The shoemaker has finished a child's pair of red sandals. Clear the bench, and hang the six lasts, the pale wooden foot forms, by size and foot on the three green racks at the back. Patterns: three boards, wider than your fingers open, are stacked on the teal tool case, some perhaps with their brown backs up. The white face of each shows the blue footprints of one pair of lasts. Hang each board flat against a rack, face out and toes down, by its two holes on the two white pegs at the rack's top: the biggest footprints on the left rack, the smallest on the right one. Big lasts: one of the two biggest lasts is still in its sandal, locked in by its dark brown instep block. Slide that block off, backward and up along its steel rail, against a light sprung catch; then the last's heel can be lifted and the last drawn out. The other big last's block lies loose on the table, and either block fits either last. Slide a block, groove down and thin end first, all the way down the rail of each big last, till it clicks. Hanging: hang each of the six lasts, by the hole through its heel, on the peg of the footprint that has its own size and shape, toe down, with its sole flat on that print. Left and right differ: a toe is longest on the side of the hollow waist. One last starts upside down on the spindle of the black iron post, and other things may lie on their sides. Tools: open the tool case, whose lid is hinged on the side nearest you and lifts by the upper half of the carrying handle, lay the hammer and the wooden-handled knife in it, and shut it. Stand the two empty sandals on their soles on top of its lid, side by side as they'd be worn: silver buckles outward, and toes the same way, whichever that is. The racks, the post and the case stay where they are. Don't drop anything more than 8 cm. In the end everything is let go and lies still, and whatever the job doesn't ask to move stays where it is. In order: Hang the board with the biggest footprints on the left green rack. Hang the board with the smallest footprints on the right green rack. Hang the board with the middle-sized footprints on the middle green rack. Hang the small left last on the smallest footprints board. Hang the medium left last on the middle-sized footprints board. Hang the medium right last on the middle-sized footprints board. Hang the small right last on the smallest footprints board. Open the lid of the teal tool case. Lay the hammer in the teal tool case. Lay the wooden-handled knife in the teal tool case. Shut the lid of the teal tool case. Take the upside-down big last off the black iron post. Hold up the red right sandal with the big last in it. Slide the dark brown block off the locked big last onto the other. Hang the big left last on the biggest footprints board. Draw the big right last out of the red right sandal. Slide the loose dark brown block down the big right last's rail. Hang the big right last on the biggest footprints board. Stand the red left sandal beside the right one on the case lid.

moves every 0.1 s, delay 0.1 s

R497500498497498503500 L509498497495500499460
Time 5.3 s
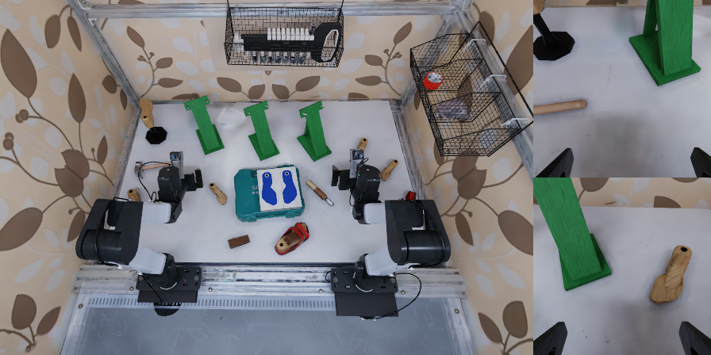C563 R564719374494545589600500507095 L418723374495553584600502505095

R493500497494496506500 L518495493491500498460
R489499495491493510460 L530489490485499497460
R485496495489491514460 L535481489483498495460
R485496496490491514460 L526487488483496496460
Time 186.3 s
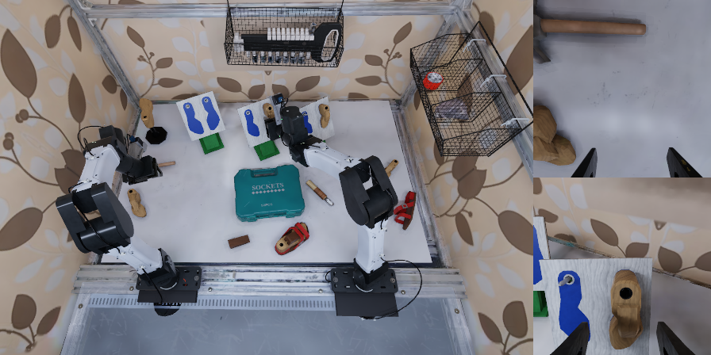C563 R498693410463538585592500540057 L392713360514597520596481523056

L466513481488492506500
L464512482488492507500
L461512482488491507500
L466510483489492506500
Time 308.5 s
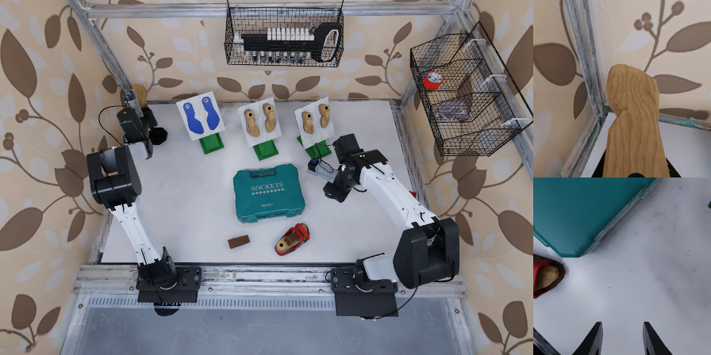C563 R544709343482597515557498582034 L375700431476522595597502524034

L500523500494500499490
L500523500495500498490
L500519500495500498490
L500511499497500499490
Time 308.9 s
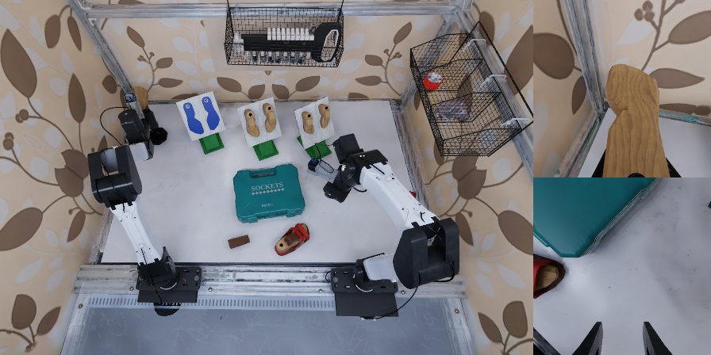C563 R544709343482597515557498582034 L375705431476526594597502524034

L500503500
hold
L500498500
L500498500
L500498500
L500498500
L500498500
L500498500
L500498500
R497496501498503503500 L500490500
R494492503496506507500 L501483500
R487484506494509513540 L506480495502498496490
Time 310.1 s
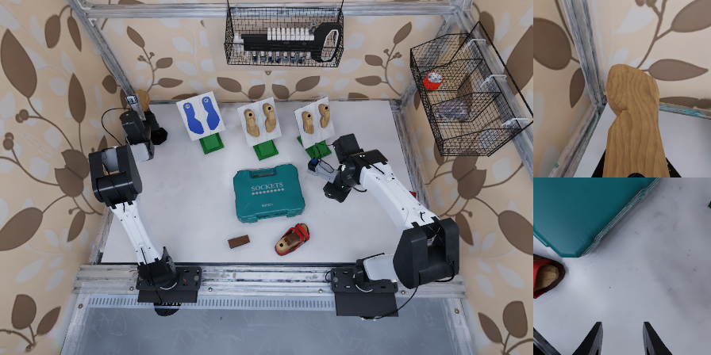C563 R544708343482597514558499582034 L375707430476528593597502524034

R483478507493513518540 L510475491505496493490
R480477506491514521526 L519465483508494489490
R479478503490514521505 L527460476510492485490
R481483501491511518500 L528462479510493486490
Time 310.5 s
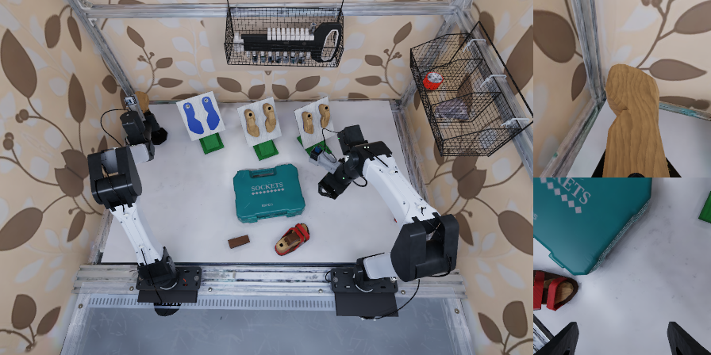C563 R540702347468594513566512574077 L378704426474529592595493529034

R481484500491510518500 L529462479511494485490
R482483501491511518500 L528466477511493484490
R483483503492511518500 L526470474510493484490
R482483505492511518500 L530468474511493483490
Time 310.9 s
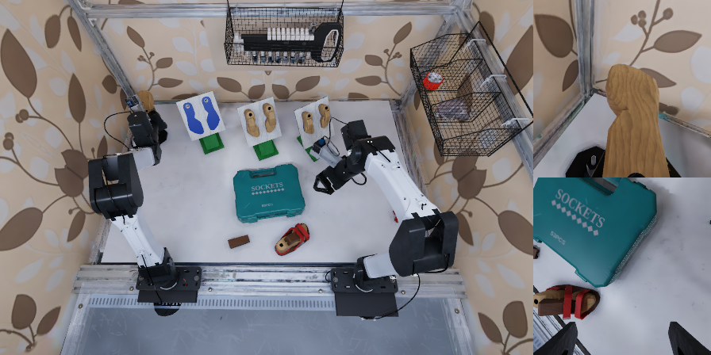C563 R537699348456589510571527565077 L388697420473527593592477533034

R481483505493511518500 L532467474511494483490
R482483506493510518500 L530469474511494483490
R482483507494511518500 L531472474511495483490
R482483509494511519500 L531476473510495482490
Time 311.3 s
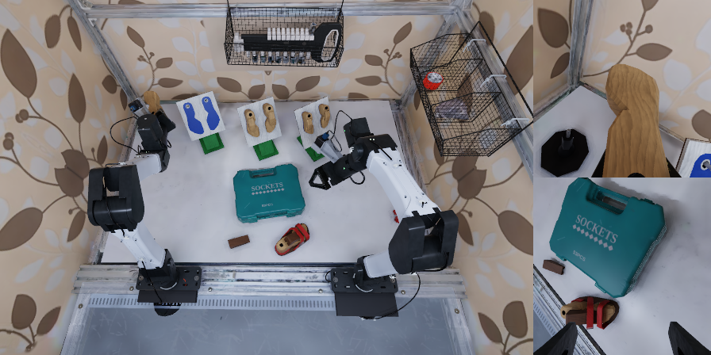C563 R533696348445583509572541555077 L399689413474523594586461533034

R482483510494511518500 L532480472510496483490
R482484510494510519500 L533480472510497482490
R482485509494510519500 L533480472510497482490
R483487509494510519500 L532480473510497482490
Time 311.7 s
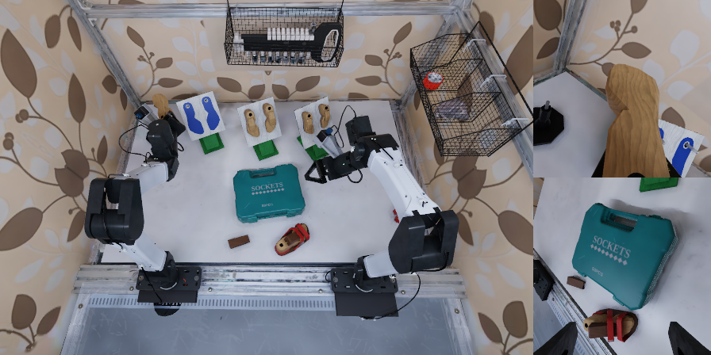C563 R529692351435575512571554546077 L411686406477521595577445531034

R483489507493510518500 L533482473510498482490
R483490507493511518500 L533484472510498482490
R483488507494510518500 L532487472509499482490
R483487507495510519500 L532487473509499482490
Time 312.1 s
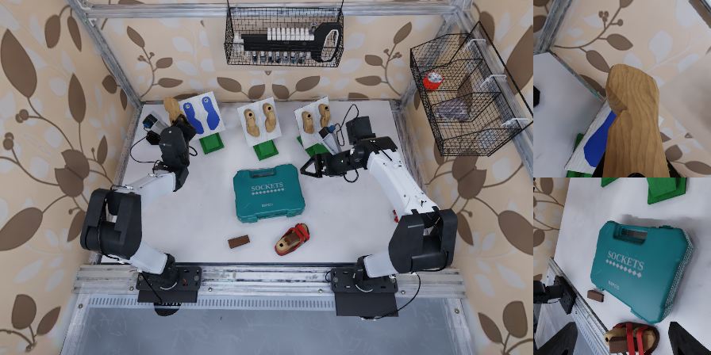C563 R525691353426566514567567532077 L424682399481518597568431525034

R483484507496510519500 L532487473509500481490
R483483507497510519500 L532488474508500481490
R483483508498510519500 L532491473508501481490
R482484509498509519500 L532492473507501481490
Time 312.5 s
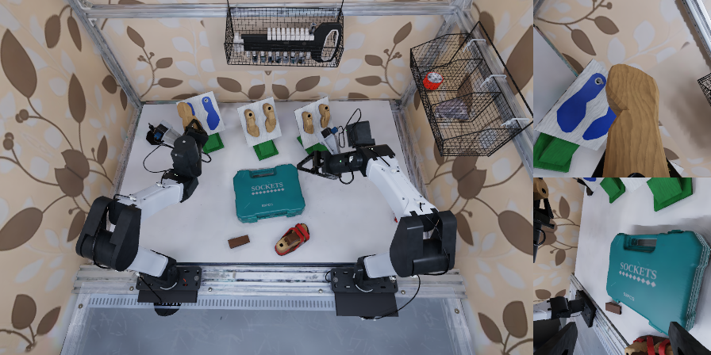C563 R522691355420556520559578520077 L437680392488514598555419519034

R482484509498509519500 L531494474507501482490
R482483509499509519500 L532495475506501482490
R482483509499509519500 L532495475506502481490
R483482509500509518500 L531497474506502481490
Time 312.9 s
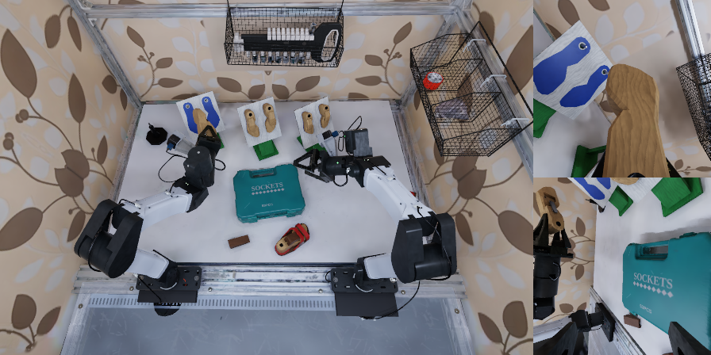C563 R518692356415546526549587508077 L450680385495511599542410512034

R483482510500508518500 L531498474505502481490
R484482510501509518500 L531500475505502481490
R485482510501509517500 L532502476504502481490
R487483510502507515500 L532508477503502482490
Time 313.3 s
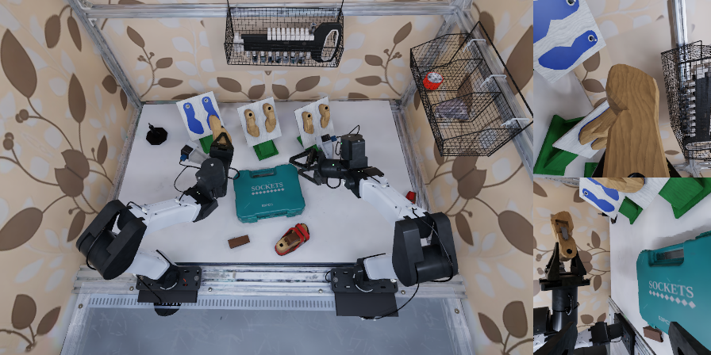C563 R514692358412535531536593498077 L462679377503506600525403505034

R489483511504507512500 L532513478501503483490
R491486511504506510500 L532514478501503483490
R494491508503505506500 L519510484500501488490
R491494509503503504500 L520511484500501488490
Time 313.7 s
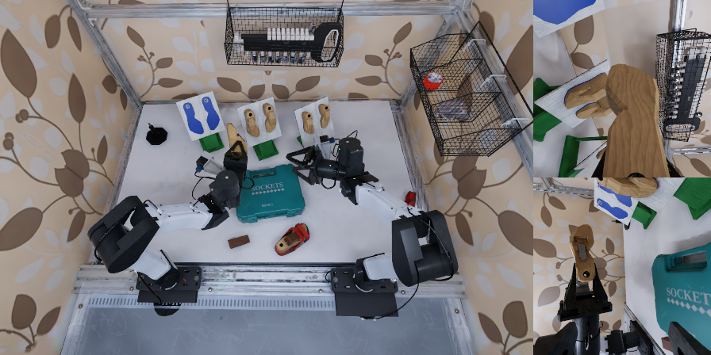C563 R511689360410527535527596496077 L475682370510504599510401503034

R487496509504502503500 L523511483500501487490
R483498510504502502500 L531515480500502485490
R488496509504502502500 L524512484500502489490
R494491509506502502500 L521507487501500487490
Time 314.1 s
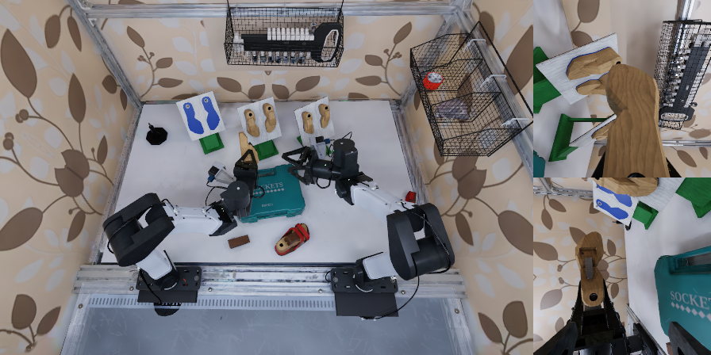C563 R507692360410527535526596494077 L484687364514504599500400504034

R498488509506502502500 L519502489501499486490
R498489507506502501500 L521503488501499487490
R498490507506502501500 L521505487500501489490
R498490506506501501500 L515504490500500491490
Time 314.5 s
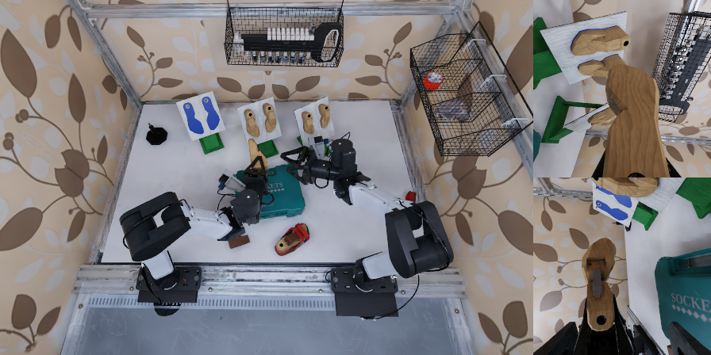C563 R507691361411526537526596494077 L490689361515502599488401503034

R498490505505501501500 L509503494500499493490
R498492504504500501500 L508503495500499494490
R498495502 L508503494500500494490
L509504494499500495490
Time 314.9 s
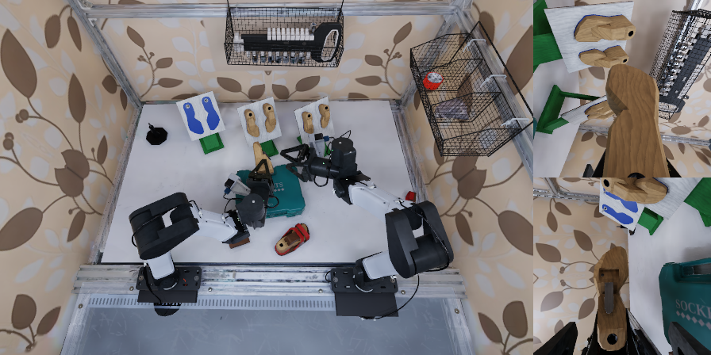C563 R506689363411524538525597499077 L493689360515500599481402503034

L509504494499500495490
L509504494499500495490
L509506494499500496490
L507506495
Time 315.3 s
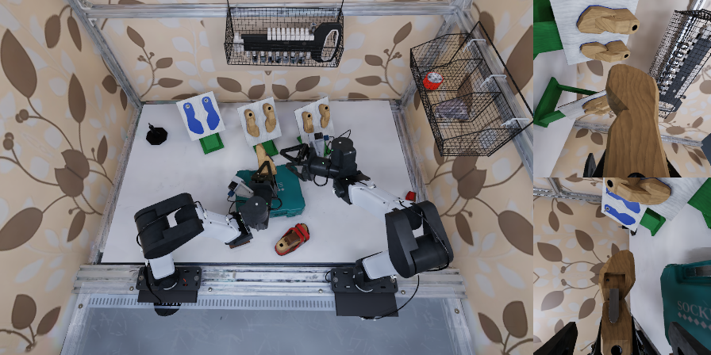C563 R506688363411523538525597499077 L495690358515499599476403503034

L505504496
L503503498
L502502498
L502503498
